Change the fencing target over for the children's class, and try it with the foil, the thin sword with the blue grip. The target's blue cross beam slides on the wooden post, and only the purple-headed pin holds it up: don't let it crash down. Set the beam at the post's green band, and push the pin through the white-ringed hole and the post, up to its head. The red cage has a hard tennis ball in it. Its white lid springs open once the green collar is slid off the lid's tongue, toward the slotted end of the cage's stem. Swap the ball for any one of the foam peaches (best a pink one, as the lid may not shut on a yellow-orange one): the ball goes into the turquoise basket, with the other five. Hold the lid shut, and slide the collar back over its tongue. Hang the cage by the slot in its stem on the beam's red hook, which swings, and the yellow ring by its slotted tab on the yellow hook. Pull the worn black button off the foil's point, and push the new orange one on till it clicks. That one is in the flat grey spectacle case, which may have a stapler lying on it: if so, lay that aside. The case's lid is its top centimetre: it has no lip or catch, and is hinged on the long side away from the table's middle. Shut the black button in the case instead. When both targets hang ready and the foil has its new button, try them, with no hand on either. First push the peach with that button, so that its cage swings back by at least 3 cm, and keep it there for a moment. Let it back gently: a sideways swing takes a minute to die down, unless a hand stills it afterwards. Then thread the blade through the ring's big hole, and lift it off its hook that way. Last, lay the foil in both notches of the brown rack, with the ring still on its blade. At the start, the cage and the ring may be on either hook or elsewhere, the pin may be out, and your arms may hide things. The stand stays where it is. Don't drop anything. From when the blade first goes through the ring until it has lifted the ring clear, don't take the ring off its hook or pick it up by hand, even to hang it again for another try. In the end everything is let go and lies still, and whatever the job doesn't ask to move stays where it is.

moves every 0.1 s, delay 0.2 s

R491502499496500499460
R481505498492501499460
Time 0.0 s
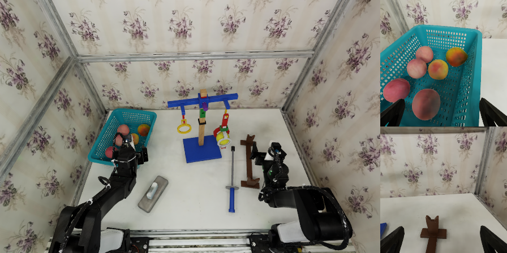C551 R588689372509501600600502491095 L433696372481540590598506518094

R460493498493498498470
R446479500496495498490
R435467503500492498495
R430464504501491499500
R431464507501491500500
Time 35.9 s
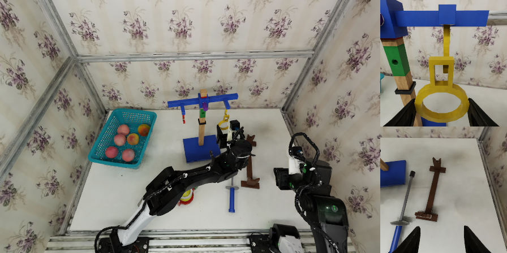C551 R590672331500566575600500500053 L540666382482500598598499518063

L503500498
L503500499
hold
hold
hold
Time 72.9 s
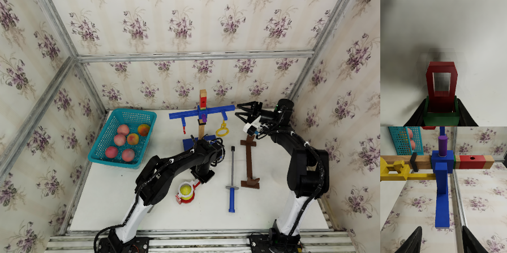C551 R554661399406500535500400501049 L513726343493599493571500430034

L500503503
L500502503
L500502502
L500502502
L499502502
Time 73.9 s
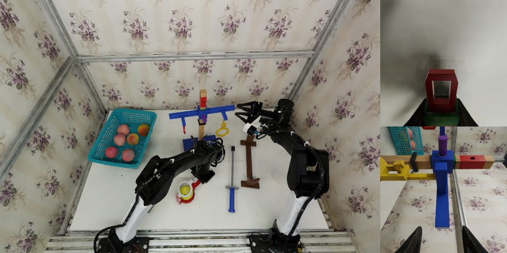C551 R554661399406500535500400501049 L513727343494600494571500430034

L492499494497500504519
L492485494496500505512
L494470494495500506500
L506462505499500502500
L515461514503500498500
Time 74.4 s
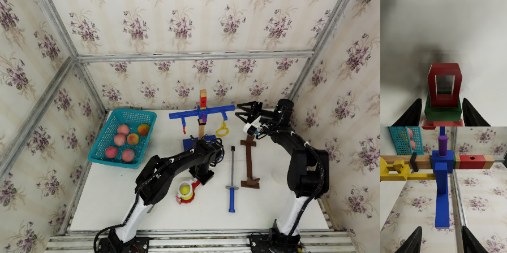C551 R554661399406500535500400501049 L512726343492599492572500430051

L509476508
L500490501
L494500495497500504500
L495502496497500503500
L497500498
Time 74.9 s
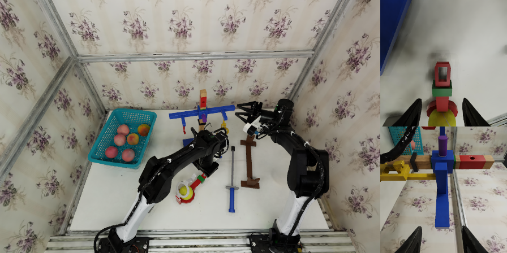C551 R554661399406500535500400501049 L517715347496600495572500430051

L499499499
hold
hold
hold
hold
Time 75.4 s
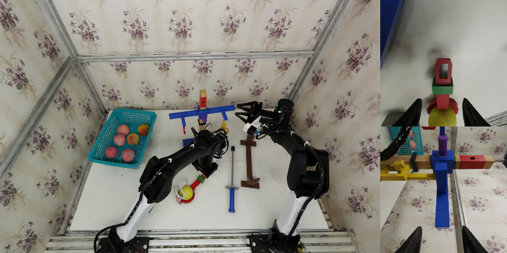C551 R554661399406500535500400501049 L516715347494600493572500430051

hold
hold
hold
hold
hold
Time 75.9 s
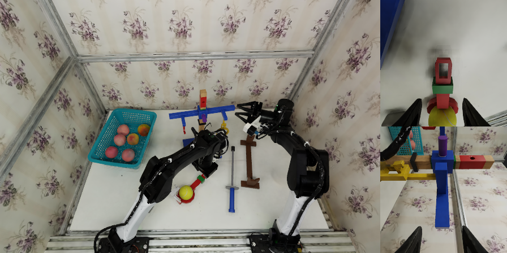C551 R554661399406500535500400501049 L516715347494600493572500430051

hold
L498497497503500497535
L495494493506500493535
L481488479507500492519
L473472471510500490500
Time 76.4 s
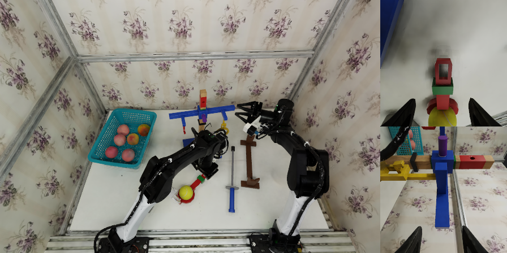C551 R554661399406500535500400501049 L515717346493599493572500430076

L471462469511500488500
L472464468511500488500
L475478471507500492500
L477490473504500495500
L488496485503500497500
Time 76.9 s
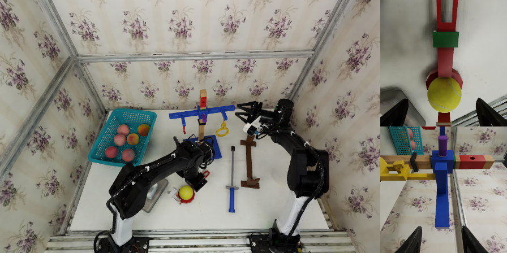C551 R554661399406500535500400501049 L500710332498600497572500430086

L496497492503500497500
L503494498503500496500
L503494499503500496500
L502494498503500496500
L502494498503500497500
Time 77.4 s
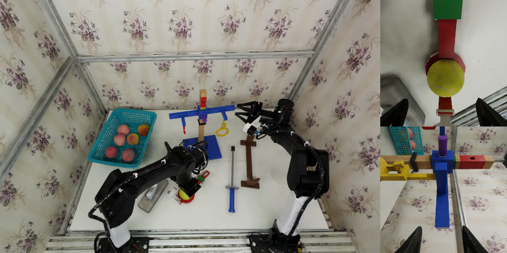C551 R554661399406500535500400501049 L495710327498600498572500430086

L502494498502500497500
L502495498
L501499499
hold
hold
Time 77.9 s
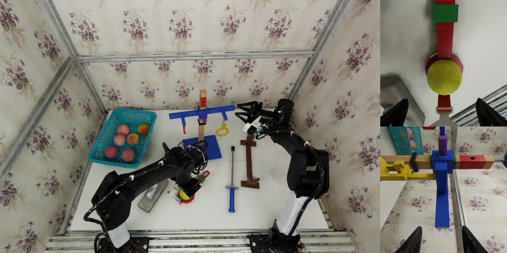C551 R554661399406500535500400501049 L495708327501600500571500430086

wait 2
L506510503502500498500
L511520508504500495500
L511530507503500495500
L510533507503500496500
L504532502500500499500
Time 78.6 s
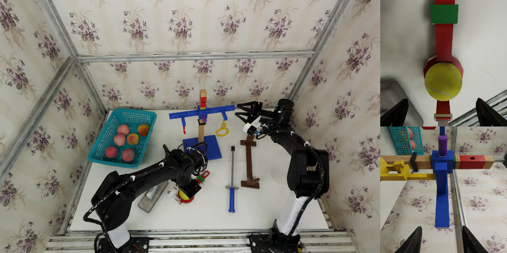C551 R554661399406500535500400501049 L496712327502600502572499430086

L499533497498500502500
L498526497497500503500
L500518499497500502500
L502510501
L502508501
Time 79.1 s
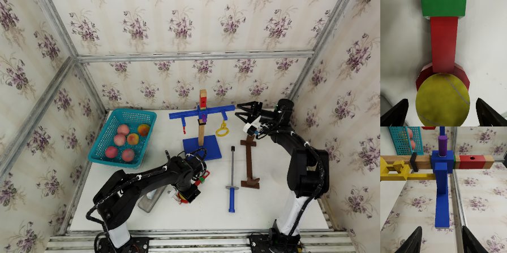C551 R554661399406500535500400501049 L495721326503600502572499430086

L501508501
L500507500
L500506500
L500503501
hold
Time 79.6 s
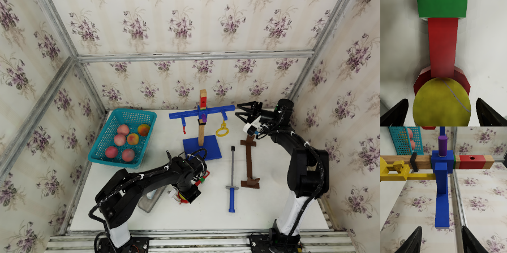C551 R554661399406500535500400501049 L496723326503600501572499430086

hold
hold
hold
hold
hold
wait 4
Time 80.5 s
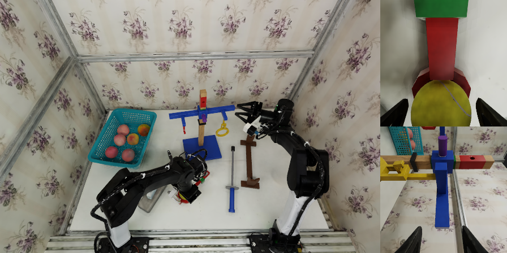C551 R554661399406500535500400501049 L496724327502600500572499430086

hold
L500500499500500500470
L500500499500500500470
L499500500500500500484
L499500500500499500493
L499500500500499500493
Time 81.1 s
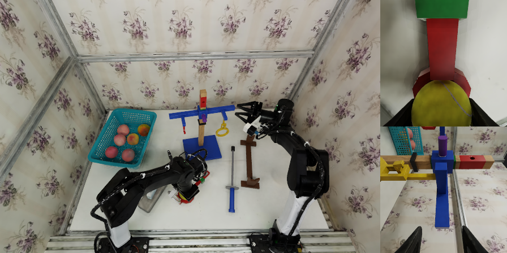C551 R554661399406500535500400501049 L496723327502600500572499430064

L500500499500500500493
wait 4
L492487493498501504490
L485473487495502507490
L479456496495505507490
L476442508496508505490
L470435524499511502490
L461433535501513500490
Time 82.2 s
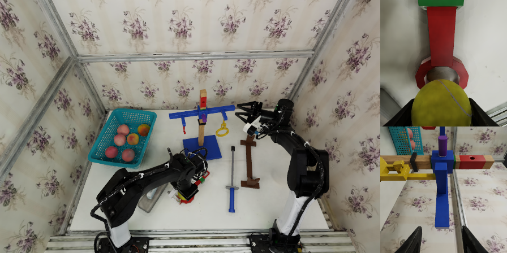C551 R554661399406500535500400501050 L494717326498600496570499429064

L452436536502516500490
L448439533502519501490
L444443528503522501490
L442446526503524501490
L437454524505527501490
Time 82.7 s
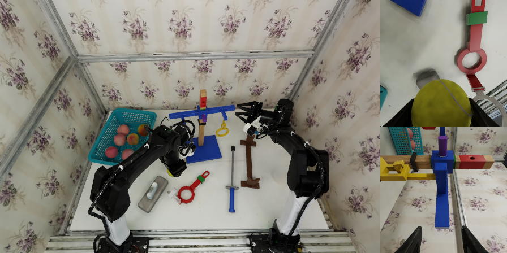C551 R554661399406500535500400501050 L482694344502600501562499421064

L436458524506530501490
L433470528509533501490
L431477532512535501490
L435498541513534502490
L440513550515533502490
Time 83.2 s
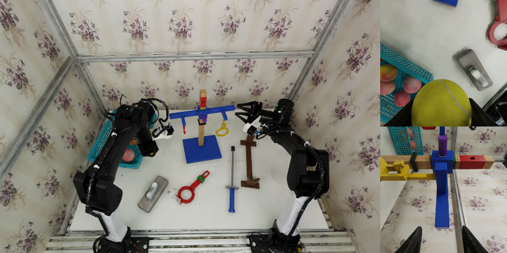C551 R554661399406500535500400501050 L456676358505599511540509409064

L456531560513529502490
L468546565511525502490
L482555564508520501490
L490558562507515500490
L496552549506510499490
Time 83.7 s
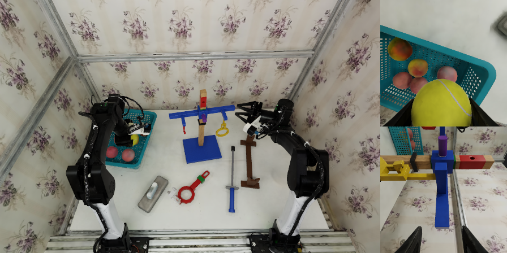C551 R554661399406500535500400501050 L433685376506598520512519403064

L498546537506506499490
L499540522505503499490
L499538513504502498490
L500539503500501498490
L501539496497501498490
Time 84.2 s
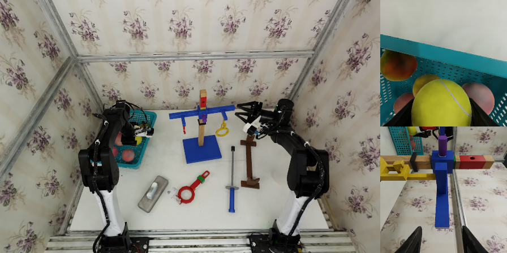C551 R554661399406500535500400501050 L431706389508597521503521402064

L500528497498501498490
L500516499
L500506502
L500503503
L500504501
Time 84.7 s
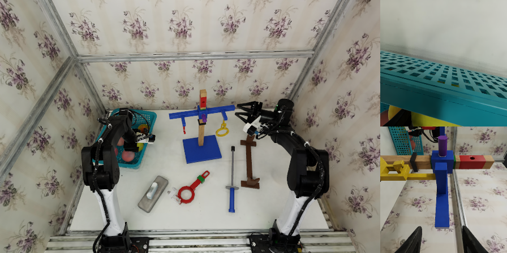C551 R554661399406500535500400501050 L431716388508598518502518402064

L500504500
L500504499
L500503499
L500502499
hold
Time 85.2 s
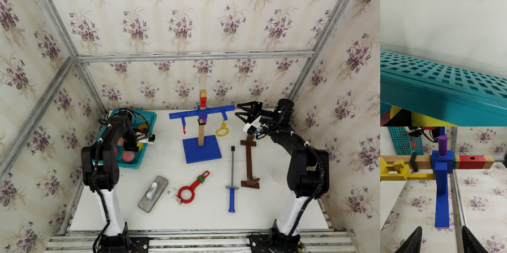C551 R554661399406500535500400501050 L431717388509598519502519402064

hold
hold
hold
L500502496498499500514
L501502492496499500512
L500489488494498500509
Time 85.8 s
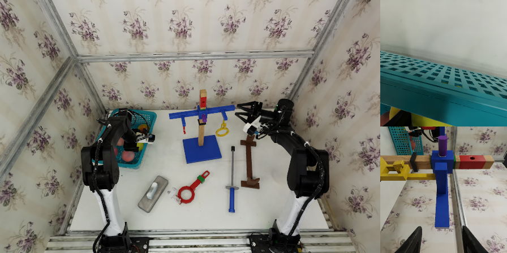C551 R554661399406500535500400501050 L431717388510598519502519402065

L500476485493497500500
L495464486493488500507
L490457488494480501507
L483467485493469502505
L478478481491461503500
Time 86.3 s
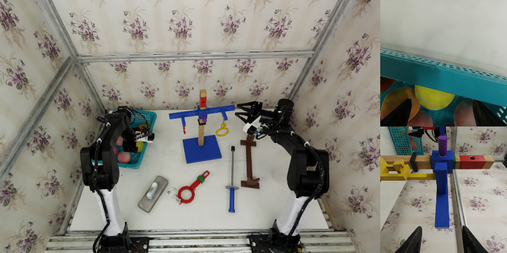C551 R554661399406500535500400501050 L431712386510598515506515401079

L476488476489457504500
L476490476489456504500
L477490480491460504500
L478491483493463504500
L482493488495472504500
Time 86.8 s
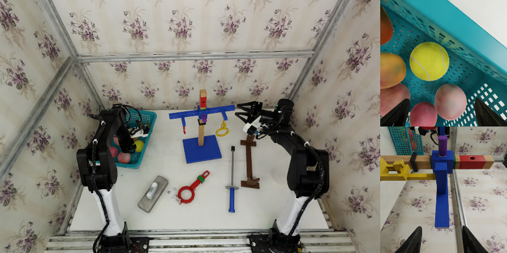C551 R554661399406500535500400501050 L425708380505600506547503412082

L485495492497479503500
L490494495498487503500
L493494496499492503500
L495494497499496503500
L496494497499497504500
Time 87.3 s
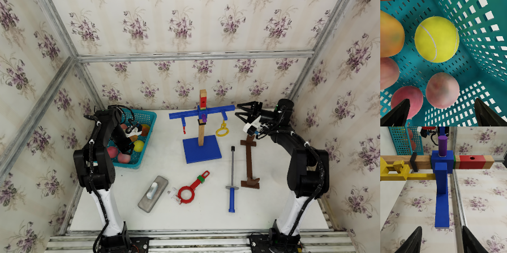C551 R554661399406500535500400501050 L420707377503600502569499428082

L496494498499498504500
L496494498499498504500
L497494498499499503500
L498495500
L500497500
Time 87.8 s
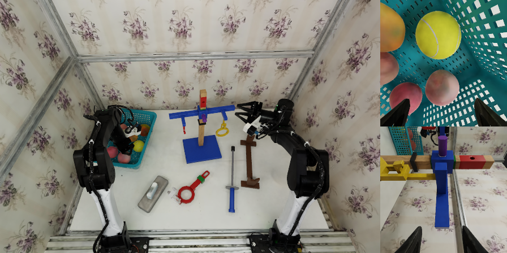C551 R554661399406500535500400501050 L420707376501600501571500430082

hold
hold
hold
hold
hold
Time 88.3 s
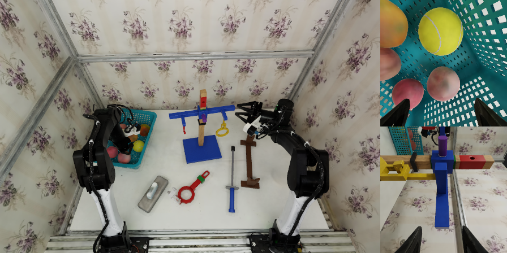C551 R554661399406500535500400501050 L419706376500600501572501430082

L495511505504500500500
L490522509508501501500
L489535504507501501500
L487537498506501501500
L490527496504500500500
L494519494503501500500
L497506498503501500500
